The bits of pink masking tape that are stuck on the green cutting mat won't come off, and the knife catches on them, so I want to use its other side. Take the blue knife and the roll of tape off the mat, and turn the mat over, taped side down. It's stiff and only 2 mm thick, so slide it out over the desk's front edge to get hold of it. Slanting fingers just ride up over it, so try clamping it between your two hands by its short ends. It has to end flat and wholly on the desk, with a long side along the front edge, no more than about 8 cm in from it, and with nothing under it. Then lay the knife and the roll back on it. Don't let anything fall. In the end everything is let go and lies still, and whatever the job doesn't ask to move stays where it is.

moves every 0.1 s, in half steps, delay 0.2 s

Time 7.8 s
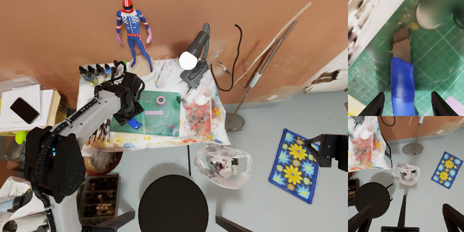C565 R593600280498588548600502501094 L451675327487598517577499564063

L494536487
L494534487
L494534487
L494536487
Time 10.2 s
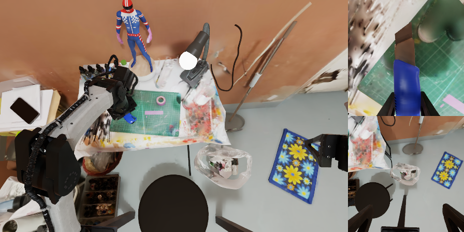C565 R593600280498588548600502501094 L444668330486597518581501559033

L438468497499548494490
L448472497501546492490
L437472499501546492490
L430468506506548491490
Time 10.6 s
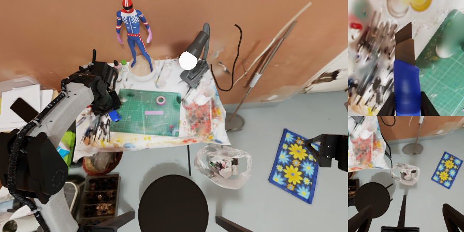C565 R593600280498588548600502501094 L430666331488598517590503543033

L443464510508544491490
L440470516510550492490
L440478520512556490490
L455496522512546490490
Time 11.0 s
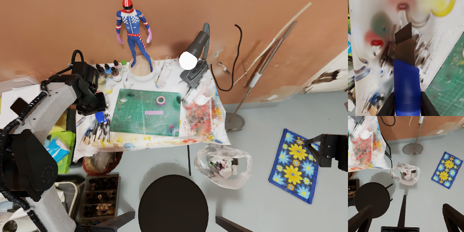C565 R593600280498588548600502501094 L417667330491598515596504528033

L468514523512532492490
L492516521512522492490
L507532516508518491490
L511542506504514491490
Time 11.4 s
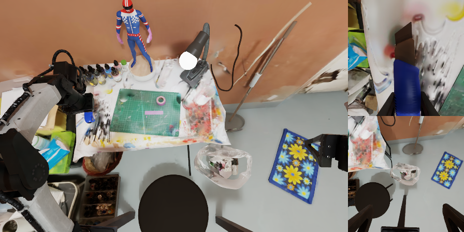C565 R593600280498588548600502501094 L408667333494598519599503515033

L512542500502510490490
L512540500502510490490
L510534502504508491490
L510530502504508491490
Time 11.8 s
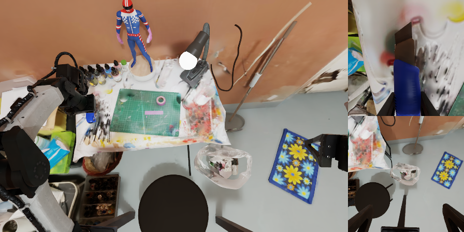C565 R593600280498588548600502501094 L408672333494598519599503513033

L510524500504508491490
L510524500504508491490
L510526500504508491490
L510528500502508490490
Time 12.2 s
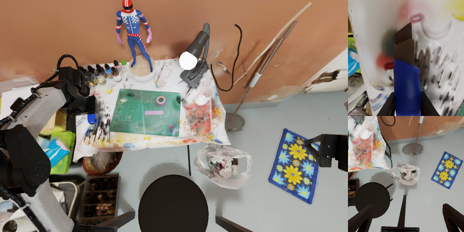C565 R593600280498588548600502501094 L408674334494598520599503512033

L513530498502508490490
L513524498502508490490
L511518496502506490490
L511512498502506490490
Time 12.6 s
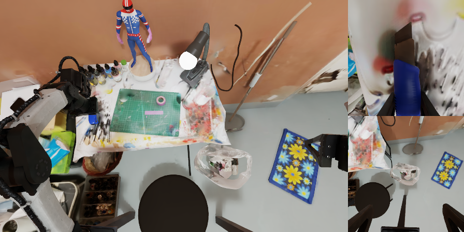C565 R593600280498588548600502501094 L408677334494598520599503512033

L511512496502506490490
L511512496502506490490
L511512496502506490490
L511512496502506490490
L511510496502506490490
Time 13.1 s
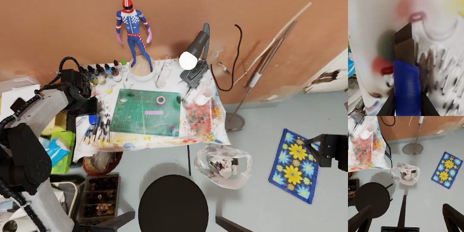C565 R593600280498588548600502501094 L408677334494598521599503512033

L511510494502506490490
L511510494500506490490
L511510494500506490490
L511510496502506490490
L511510496502506490490
L511510496502506490490
L511510494500506490490
L511510494500506490490
L511508494500506490490
L511508494500506490490
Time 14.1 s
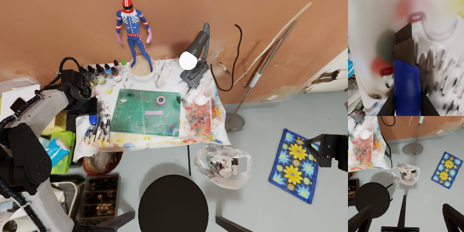C565 R593600280498588548600502501094 L409677334495598521599503512033

L513508494500506490526
L513508494499506492526
L511508494499506492519
L509508494499506494500
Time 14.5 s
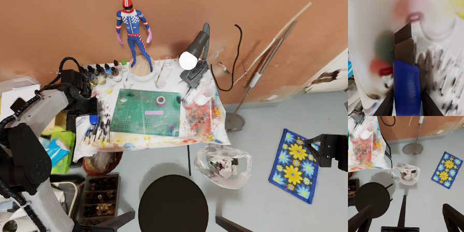C565 R593600280498588548600502501094 L409677334496598521599502512057

L509508494499506494500
L509510494499506494500
L509462494499506494500
L509416494499506494500
L535396500503510492500
L558384506507516493500
L587410501509522494500
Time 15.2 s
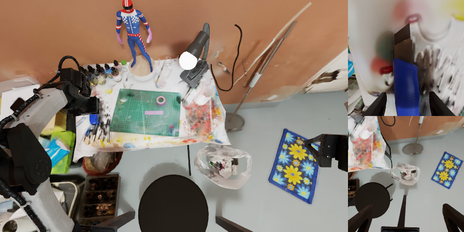C565 R593600280498588548600502501094 L409673335496598521599501511057

L605428503510526492500
L609442505512526492500
L577450504512518492500
L572450509514516492506
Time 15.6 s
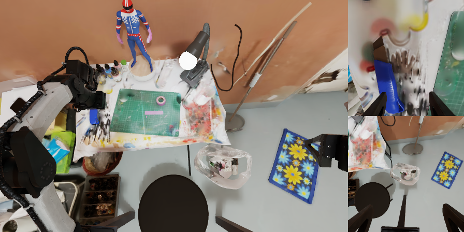C565 R593600280498588548600502501094 L420668337499597523600501502057

L575452511516516493506
L591452516518520491500
L580452518518518491500
L581452523520518491500
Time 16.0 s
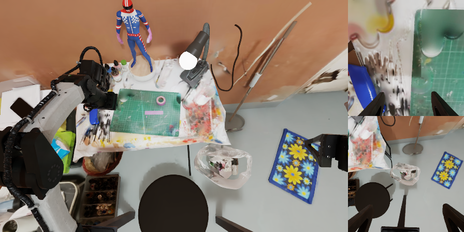C565 R593600280498588548600502501094 L433668337502597524600500492063

L581454527522518492500
L592454533524520490500
L580456531522516492500
L581458533520516491500
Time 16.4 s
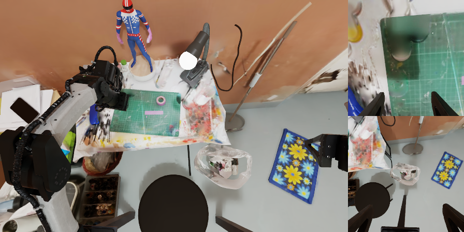C565 R593600280498588548600502501094 L445667338505596527598500482063

L583462535520516491500
L593470537520520491500
L578486528514516492500
L579494524512516492506
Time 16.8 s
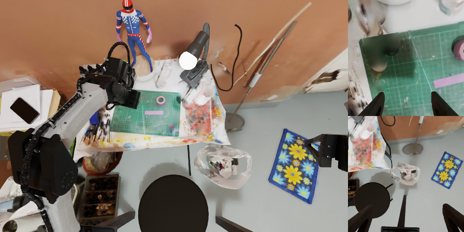C565 R593600280498588548600502501094 L455663341508594533597500475063

L581494527512518492506
L588490530514520492500
L579486526514518492500
L567496520511514494500
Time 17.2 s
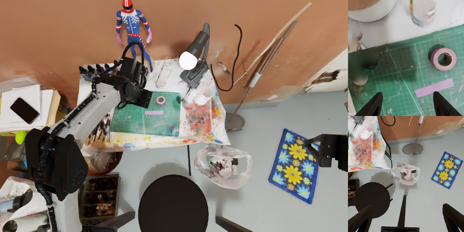C565 R593600280498588548600502501094 L468664344512592536594500467068

L553502520509510494500
L547508523509508494500
L543506522509506496500
L539502519509506496500
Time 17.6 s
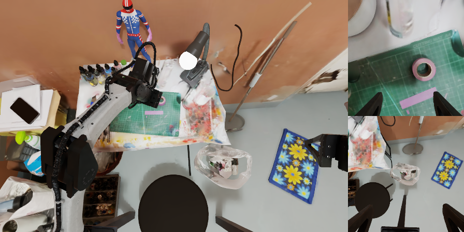C565 R593600280498588548600502501094 L476666345515592537592500462068

L537496521509504494500
L533494518509504494500
L529494519509502494500
L529496517507502495500
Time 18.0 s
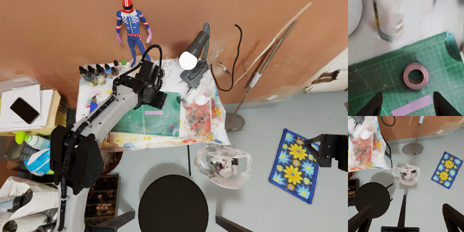C565 R593600280498588548600502501094 L480668346516592537592500460068

L529496519507502495500
L525492517507502495500
L518492511505500495500
L512490510505500495500
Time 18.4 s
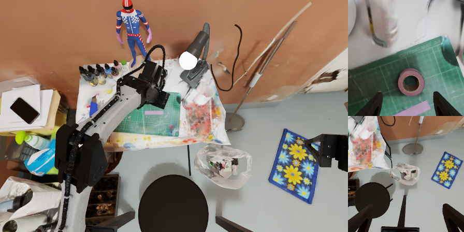C565 R593600280498588548600502501094 L483669347517591538591500458068

L512488510505500495500
L512490510505500495500
L512490510505500495500
L512488510505500495500
L512490510505500495500
L512490510505500495500
L512490510505500495500
L512490510505500495500
L512488510505500495500
L510490510505500495500
L510490510505500497500
L507494507
L507494507
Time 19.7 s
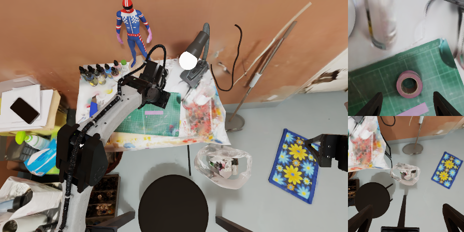C565 R593600280498588548600502501094 L483669348517591539591500459068

L507496505
L507496505
L505496505
L506498503
L506498503
L506498503
L504498503
L504498503
L504498503
L504504503
L504510503
L504512503
L502520500
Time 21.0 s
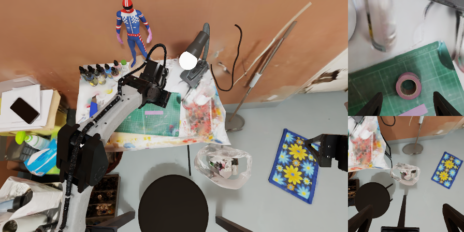C565 R593600280498588548600502501094 L484668348518590540591500459068

L502526498
L501528496
L501530494
L499532492
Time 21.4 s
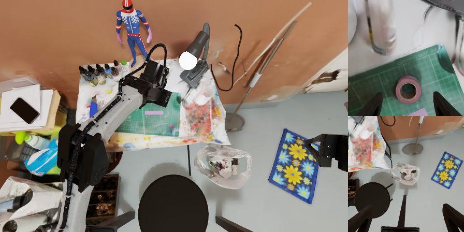C565 R593600280498588548600502501094 L485669349519589541591500459068

L500534490
L498538489
L496538489
L496536489
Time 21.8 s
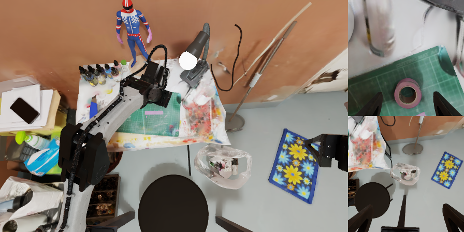C565 R593600280498588548600502501094 L485671350519589542591500458068

L496536489
L496538489
L496536489
L496538489
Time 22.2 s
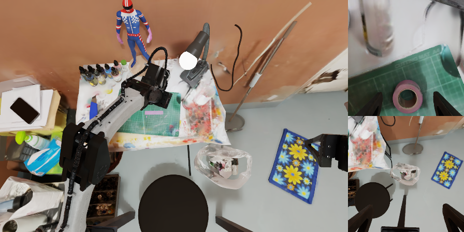C565 R593600280498588548600502501094 L485673350519589542591500458068

L496538489
L496536489
L496536489
L496536489
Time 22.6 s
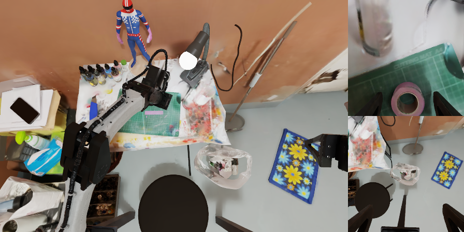C565 R593600280498588548600502501094 L485676350519589542591500458068

L496536489
L496538487
L496540487
L494542487
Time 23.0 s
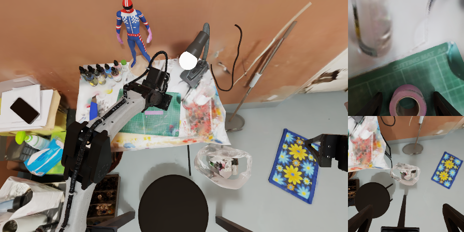C565 R593600280498588548600502501094 L485677350519589542591500458068

L500500500500500500500
L500500500
hold
hold
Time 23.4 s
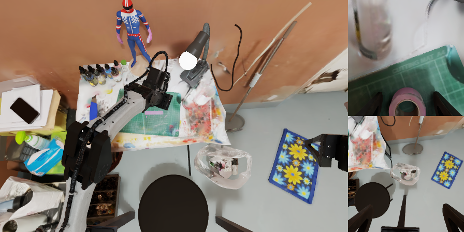C565 R593600280498588548600502501094 L486677351520588543591500458068

L498502498
L494498489
L490496478
L490496478498500500483
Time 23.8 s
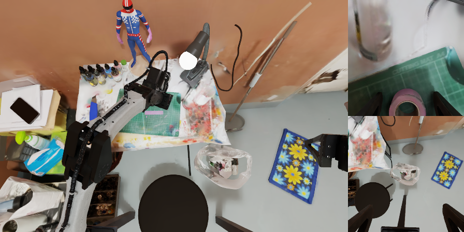C565 R593600280498588548600502501094 L486677351520588544591500458068

L491494480498500500483
L491496480498500502491
L491496480
L491494480
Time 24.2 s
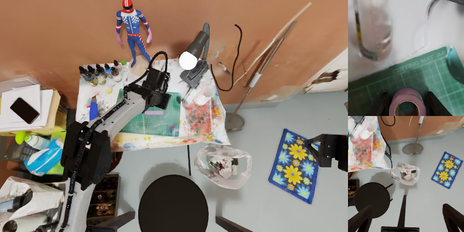C565 R593600280498588548600502501094 L486677351520587545591500459052

L491494480
L491494480496500501480
L491494480496500501480
L491496480496500501488
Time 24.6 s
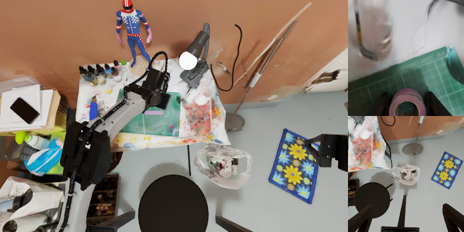C565 R593600280498588548600502501094 L486677351520587545591500459044

L491496480496500501491
L491494480496500501491
L491494480496500501491
L488452477
L484410477
L462398463496494501490
L443384457498490500490
